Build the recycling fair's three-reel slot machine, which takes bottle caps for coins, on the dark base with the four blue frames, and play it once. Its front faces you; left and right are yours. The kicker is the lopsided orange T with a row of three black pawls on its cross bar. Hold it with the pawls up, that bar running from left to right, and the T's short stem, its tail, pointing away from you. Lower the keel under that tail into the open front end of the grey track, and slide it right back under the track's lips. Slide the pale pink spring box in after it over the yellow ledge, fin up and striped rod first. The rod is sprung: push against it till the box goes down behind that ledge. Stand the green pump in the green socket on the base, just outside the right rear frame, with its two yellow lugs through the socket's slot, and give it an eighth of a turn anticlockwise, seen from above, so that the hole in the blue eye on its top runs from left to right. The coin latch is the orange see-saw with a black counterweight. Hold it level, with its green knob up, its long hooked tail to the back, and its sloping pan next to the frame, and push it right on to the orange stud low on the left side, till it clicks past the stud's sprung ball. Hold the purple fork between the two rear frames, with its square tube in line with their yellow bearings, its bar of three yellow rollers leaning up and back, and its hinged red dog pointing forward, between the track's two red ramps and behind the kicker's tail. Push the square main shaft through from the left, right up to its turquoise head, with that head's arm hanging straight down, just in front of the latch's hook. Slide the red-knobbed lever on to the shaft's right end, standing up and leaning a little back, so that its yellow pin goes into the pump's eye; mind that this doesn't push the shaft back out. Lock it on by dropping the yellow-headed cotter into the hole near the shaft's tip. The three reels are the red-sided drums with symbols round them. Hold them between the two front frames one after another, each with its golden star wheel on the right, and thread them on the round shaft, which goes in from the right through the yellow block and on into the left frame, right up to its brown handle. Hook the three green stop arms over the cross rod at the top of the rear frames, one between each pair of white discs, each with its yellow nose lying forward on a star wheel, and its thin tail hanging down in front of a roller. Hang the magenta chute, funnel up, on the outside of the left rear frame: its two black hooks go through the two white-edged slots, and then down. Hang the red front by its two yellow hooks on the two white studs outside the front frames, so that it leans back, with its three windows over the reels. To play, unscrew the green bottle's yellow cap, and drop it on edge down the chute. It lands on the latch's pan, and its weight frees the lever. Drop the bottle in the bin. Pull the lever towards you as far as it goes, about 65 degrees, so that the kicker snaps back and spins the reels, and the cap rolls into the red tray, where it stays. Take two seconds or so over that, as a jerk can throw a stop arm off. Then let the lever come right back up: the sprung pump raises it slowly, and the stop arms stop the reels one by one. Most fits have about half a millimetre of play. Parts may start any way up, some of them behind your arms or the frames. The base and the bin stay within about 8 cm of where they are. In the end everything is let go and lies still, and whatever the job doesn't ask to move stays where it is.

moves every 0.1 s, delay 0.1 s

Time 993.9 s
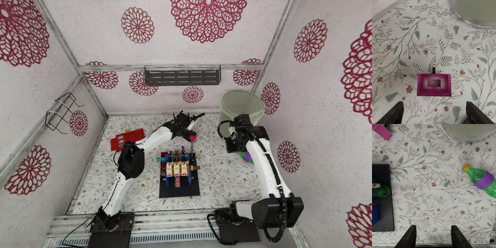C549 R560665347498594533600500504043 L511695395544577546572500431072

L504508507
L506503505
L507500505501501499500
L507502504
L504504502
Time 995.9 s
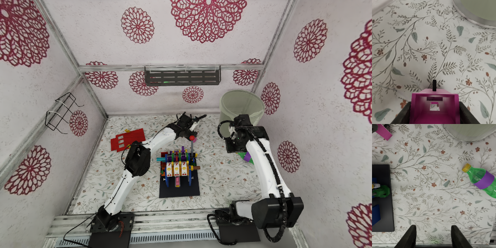C549 R560665347498594533600500504043 L515702399545576546572500430050

L499501498499500500460
L499500498
L499498498
L499489498
L499480498
L499469498
L499462499
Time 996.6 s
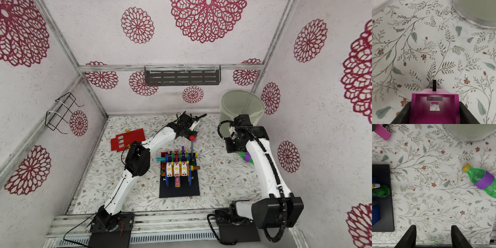C549 R560665347498594533600500504043 L515697399546576546571499430050

L498475498
L497491497
L496506496497499503490
L496507497497499503490
L497503499
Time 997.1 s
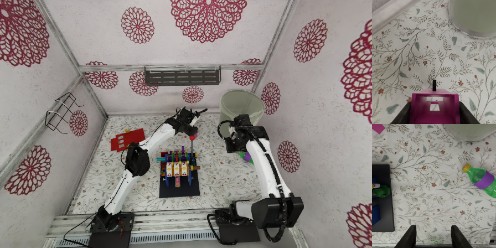C549 R560665347498594533600500504043 L515691399545577545571499430050

L498498500
L499496501
L500495501
L500495501
L499496502
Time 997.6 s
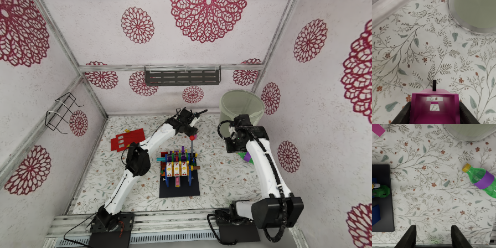C549 R560665347498594533600500504043 L515691399545577545571499430050

L499499501
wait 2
L489495498
L479490495501500499490
L468483489502502499490
L463465490505503496490
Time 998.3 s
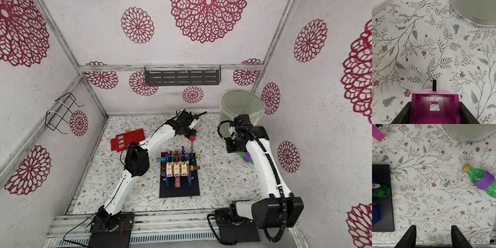C549 R560665347498594533600500504043 L511696395542581541571499430050

L463449494509504492490
L466448493510505491490
L468456487509507492490
L470466483507508493490
L469472480506509494490
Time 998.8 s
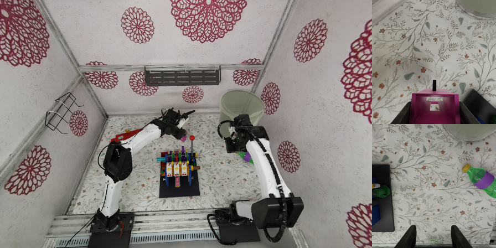C549 R560665347498594533600500504043 L494684389545578544570499429050

L468474479506509494490
L468473479506509494490
L469473477506509494490
L470474474506510494490
L470478472506510494490
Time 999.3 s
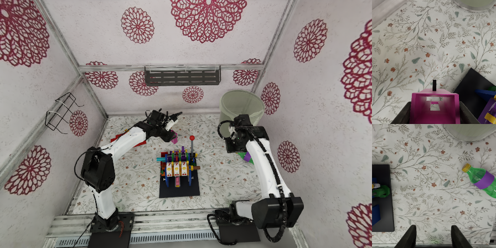C549 R560665347498594533600500504043 L479678380550575543567499425050

L471481469506511494490
L472483468506511494490
L473485467506511494490
L474487466506512494490
L474489464505512494490
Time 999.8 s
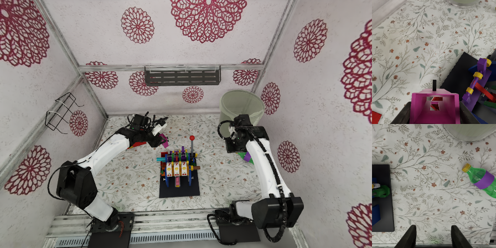C549 R560665347498594533600500504043 L467673369555572542562499421050

L477491464504512494490
L479497459504513495490
L482502454503514495490
L484506453502514495490
L491511452502514494490
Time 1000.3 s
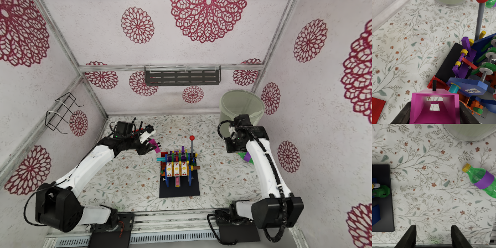C549 R560665347498594533600500504043 L456670357561567542555502416050

L497515453502514494490
L502515461501512495490
L507513469501511494490
L510511475502510494490
L510510480502508495490
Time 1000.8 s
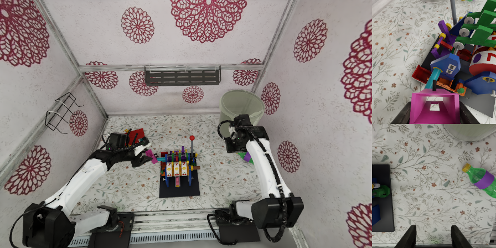C549 R560665347498594533600500504043 L454676343567565536546501411050

L513508487502507495490
L515507493503506495490
L514508495502505496490
L513509496501504496490
L511508498500503496490
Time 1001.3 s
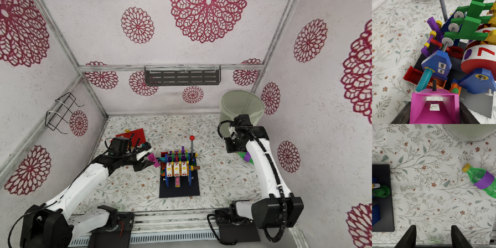C549 R560665347498594533600500504043 L457679340570563534542503409050

L510510499499502497490
L509511499499501497490
L509512499
L507511499
L505509500
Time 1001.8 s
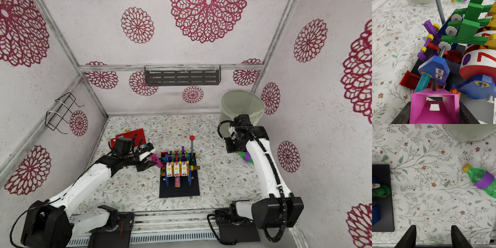C549 R560665347498594533600500504043 L461681341571561534541502409050

L503507499
L502507498
L501507497
L501507497
L501507496
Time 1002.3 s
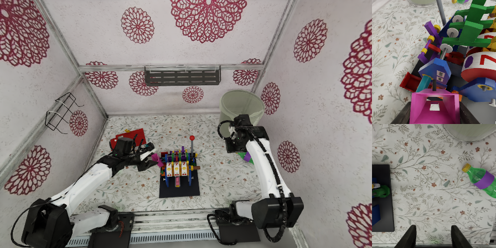C549 R560665347498594533600500504043 L461681341572561535541503409050

L501506497
L502503498
L502500499
L502499499
hold
